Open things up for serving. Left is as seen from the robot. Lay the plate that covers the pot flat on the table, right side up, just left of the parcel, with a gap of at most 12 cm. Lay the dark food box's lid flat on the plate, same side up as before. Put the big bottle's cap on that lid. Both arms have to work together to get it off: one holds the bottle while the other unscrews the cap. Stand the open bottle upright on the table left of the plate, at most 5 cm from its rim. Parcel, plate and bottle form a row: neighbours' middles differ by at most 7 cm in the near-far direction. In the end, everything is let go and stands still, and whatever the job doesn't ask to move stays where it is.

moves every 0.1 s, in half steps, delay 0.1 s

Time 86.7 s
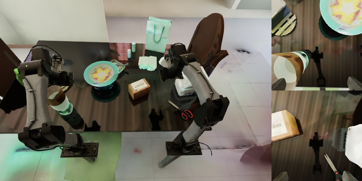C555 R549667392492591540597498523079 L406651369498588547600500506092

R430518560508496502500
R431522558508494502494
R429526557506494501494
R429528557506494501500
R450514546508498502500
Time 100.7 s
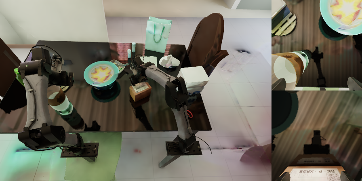C555 R504705412482591536588499548073 L406651369498588547600500506092

R498494501 L502492500502500500500
R494486507 L502484500504498501500
R491462510501496496500 L502476500506496501500
R486440515505494495500 L504470501508496502500
R479426518516490493493 L504462499508494500490
R476428515523486489493 L505460497508494500490
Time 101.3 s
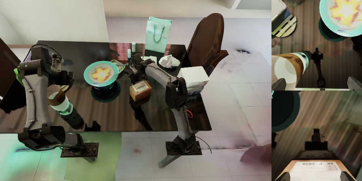C555 R503698411483592535587498549072 L407649369498587549600500506090

R472442506531480483500 L503458495508492500495
R467438502539474482500 L502462492508492502500
R460434503547472484500 L500462490508490502492
R459430507553470486500 L498462489508490502492
R451424517560470489493 L496458489510488500500
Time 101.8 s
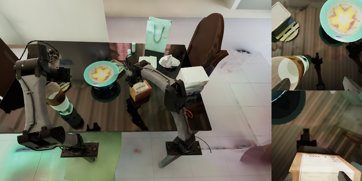C555 R498694404490591541578482560067 L407642369495583555600500508078

R447426523562470490493 L495456486512488501500
R443428524563470492500 L491456486512488501494
R441424523563470492500 L490454483512488501494
R439420523563470494500 L485456478514488503500
R439414525565472495500 L479460477514486503500
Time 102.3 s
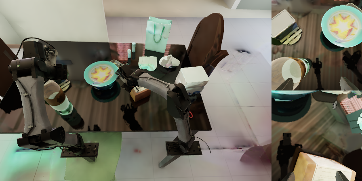C555 R491692397491581558559458569060 L407635369493579561599500512070

R437412522564472497493 L473464473516486502500
R438412518564472497493 L474458471520486503500
R437412516563472496500 L472458469522488503492
R437410516562472498500 L473462473521492505492
R434416517562472498500 L471468477521494505500
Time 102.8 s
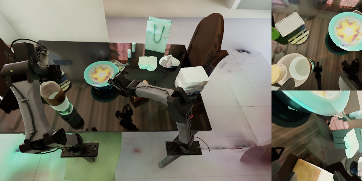C555 R483689391486567573536435567054 L401631364485575564598501521065

R434420517562472500500 L473472483521498505500
R432428517562472500500 L474472488523500506500
R432430517563472503500 L476470490523502506500
R430430516563472503500 L478470491523504506500
R428432516563474504500 L480470491523504507500
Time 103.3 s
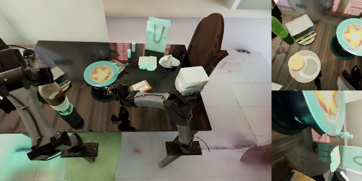C555 R474691387475551582512417555054 L393629359480571568596499529063

R427440514561474502500 L483474492523506507500
R427456512559474502500 L485474492523506507500
R439478514554476498500 L487472495522506509500
R448484519547478501500 L492470500520508509500
R456476520542482504500 L497472503517508508500
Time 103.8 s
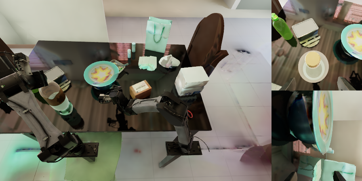C555 R465692385463533587495406533054 L387629356477566571594497533063

R461464518535484510500 L501474504515508508500
R467464519530486513500 L501476502515508508500
R471470518525488514500 L500478502513506507500
R473478518523490514500 L500478500513506507500
R477486519522490513500 L500476500512506509500
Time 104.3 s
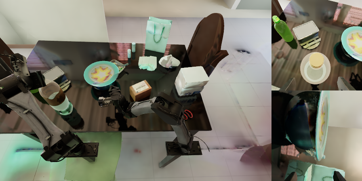C555 R462693386457524587488403521054 L386628355477564573595497533063

R479486520520490513500 L500476500512504509500
R481482518520492513500 L500478500512504509500
R483476519517494514500 L503478503513506507500
R485472519515496516500 L503478503513506507500
R487470520515496516500 L505478503511506507500
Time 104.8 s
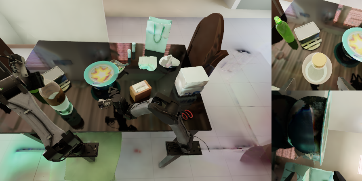C555 R461696385454521586486402516054 L384628354476563574594497533063

R487472520513498515500 L505480503510506509500
R489474520513498515500 L505482503509504506500
R490476518511498515500 L504486501507502506500
R490472518511498515500 L500494502
R490464514511500515500
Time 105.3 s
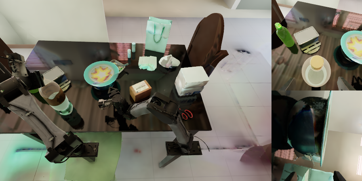C555 R460697386453520586485402515054 L385625355476558578595498531063

R489460510510500517500
R490464506509500514500
R491472504505500512500
R496482501503500507500
R498494501
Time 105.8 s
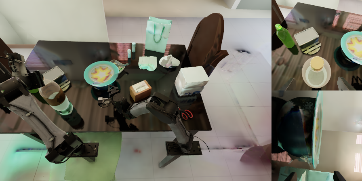C555 R459693388452513587492401510054 L385625355476558578595499530063

hold
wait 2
R494506509 L498510508
R488508518 L496518516
R478516532 L494530527
R479522538 L491530531
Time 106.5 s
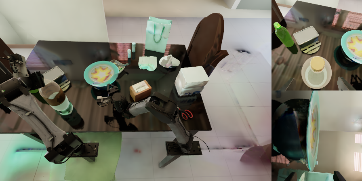C555 R457692389451511587494401509054 L385628356477559577595498530063

R485526529497500493500 L490518524
R486528523496500493500 L487510522503494503500
R485528519496498491500 L487504522505494503500
R485528521496498491500 L489508520503494503500
R492528515494498490500 L492504515503494503500
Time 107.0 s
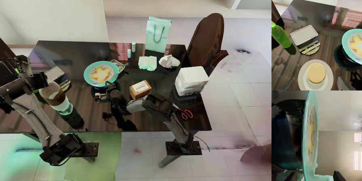C555 R453693396451509587497400508054 L384634361478560577596498528063

R497528514494500490491 L493500513503494503489
R495526511494500490491 L491500512503494503489
R493526513496500491495 L493502513502494500495
R495528511494500490500 L493502511
R497528514494500490500 L493504513
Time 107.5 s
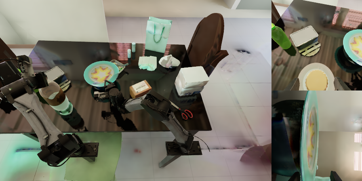C555 R451693399451509587497400508045 L383636364478559578596499529053

R497528514494500490500 L490508514
R498526510496500491500 L493508511
R499526504494500490500 L494504509
R502526500494498490500 L494500507
R502522500496498491500 L495500505
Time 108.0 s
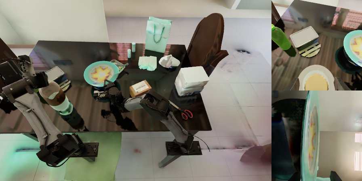C555 R450694401452509587496400509045 L383637365477558578596499529053

R502522500496500491500 L495502505
R502520500496500491500 L495502505
R502520500496500493500 L495502503
R502514500497500493500 L495502503
R502508500 L498502501
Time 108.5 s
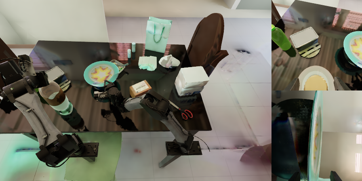C555 R450696401451512587493401510045 L383637365477558578595498530053

hold
hold
hold
hold
R500500500500500502460 L500500500500502500462
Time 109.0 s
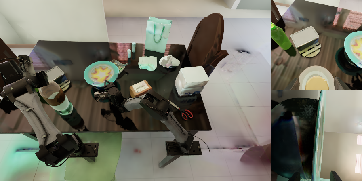C555 R451697401452513586492401511045 L382637366476559577595498531053

R500498500500500502460 L500498500500502502462
R500500500500500502479 L500498500500500502480
R500506498499500498494 L498500500500500502486
R500508498499500498494 L500498500500500502486
R502508499499500498494 L500498500500502500486
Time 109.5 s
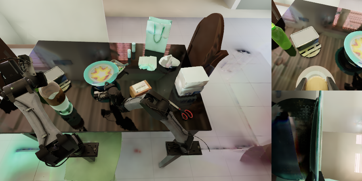C555 R450696401451512587493401510007 L382637366476559577595498531029

R502496499 L500492500
R503486497500500500494 L500486500
R503468497504500501494 L500474500
R503450495 L503464497
R504432493507500504494 L503454495
R504414493509500504494 L508442492505500505490
R506406493511500505494 L510436492509502506490
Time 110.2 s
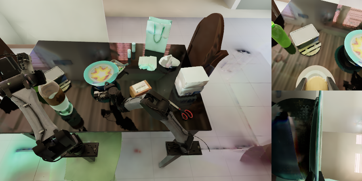C555 R450695401451512587493401510007 L381637367478563574595496531029

R504400493513500507494 L508432494512502509490
R504404493512500509494 L505432497516502512490
R504406493512500511494 L503432503519504515490
R504408493511500513494 L503432505523504516490
R501410494513500513494 L501432506523504516490
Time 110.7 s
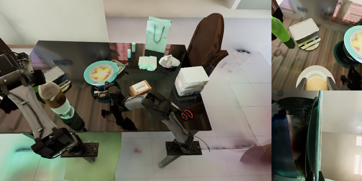C555 R451694401452514586489401510007 L382637365479568571594495533029

R501412494513500515494 L501432506523504516490
R501412494513500515494 L502432509523504516490
R503414495513502515494 L503436507521504515490
R503420497510502517494 L503450507520504513490
R502438499509502514494 L503462507516504510490
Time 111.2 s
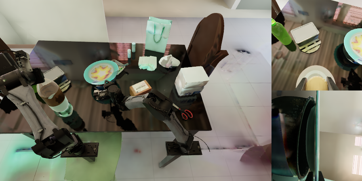C555 R451689400451512586489401508007 L382633365478565573595496532029

R500462500507500512494 L503470505512504509490
R500482500504502507494 L503476505511502507490
R500494500503500505494 L501484502507502504490
L500490502
hold
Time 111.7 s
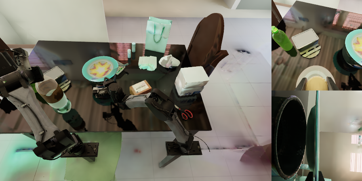C555 R451683400451507587494400505007 L382629366477559577595498530029

hold
hold
R500506500
R500508500
R500506500
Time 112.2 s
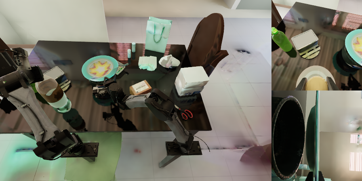C555 R451682400451506587495400504007 L382628366477559578595498530029

R500506502
R500506502
R507508477 L509502504
R515510454 L519502508
R523508429 L526504510
R522488415 L531504509
R518462424506502510494 L523506506499492498490
R521454427507504514494 L519512505497490497490
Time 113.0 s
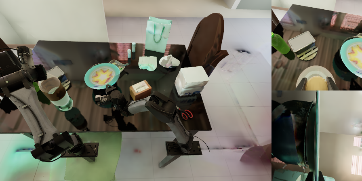C555 R455690389450512586489401507007 L387627368479558579597499526029

R527466428505506512494 L519516507497488497490
R534480424502506509494 L520518509496488499490
R535484422503506507494 L522520509496486499490
R535484420502506509494 L520518509497486497490
R535482420502506511494 L518518510497484497490
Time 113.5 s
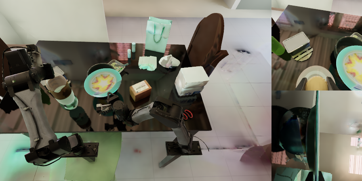C555 R460688372449509585491401505007 L395627370481558579597499524029

R535482422502508511494 L516516510496482499490
R535484422500508510494 L516518512496482499490
R537488422500508508494 L514516511498482501490
R530490452498508508494 L499516506498482501490
R530496452498508508494 L498518508498480501490
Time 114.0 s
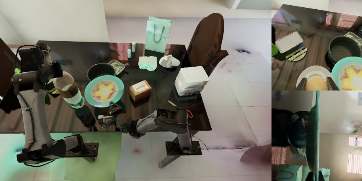C555 R465687355448507585492400503007 L404627373483558580598498522029

R533500446498508508494 L502518511498480501490
R540506435497508505494 L509518512497482503490
R537520431493506503494 L515520516498484501490
R539532439491508502494 L514524518496482501490
R541558473486510497494 L508532518495480503490
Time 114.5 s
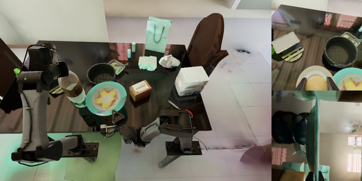C555 R469689341448506585493400503007 L410627374484558580598497522029

R542578497483510494494 L500538518495480503490
R533566510485508492494 L486538515495478505490
R525576516486508489494 L479536511495478505490
R522582522487506485494 L477530509497480505490
R519590523488506481494 L480530508499482506490
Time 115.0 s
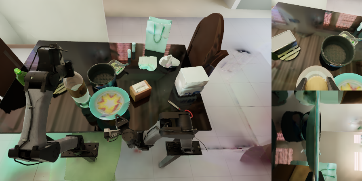C555 R474694339449510585497401510007 L414631376483559579597497523029

R518590519489502479494 L482526506499484506490
R514586511489500479494 L481522502499484506490
R510578509490500481494 L480516499501484506490
R511576507492500482494 L480518497501484506490
R511576507492500480494 L481518495501484506490
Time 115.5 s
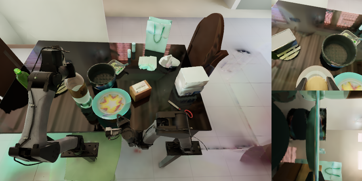C555 R475700341450514586496401514007 L414634377483560578597497524029

R513568507492500482494 L481516495499484506490
R511564507493502484494 L481518495499484506490
R511564507495502485494 L481520495499484506490
R511564505495502485494 L481520495499484506490
R511554505495502488494 L481518495499486506490
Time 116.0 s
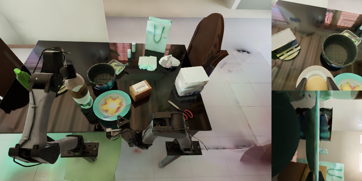C555 R475706342450517585492401515007 L414636377482560578597497524029

R511542505496502491494 L479512495501486506490
R511538507496502491494 L479510495501486506490
R511538507496502491494 L481510495501486506490
R511540505496502489494 L481510495499486506490
R513540505496502489494 L481510495499486506490
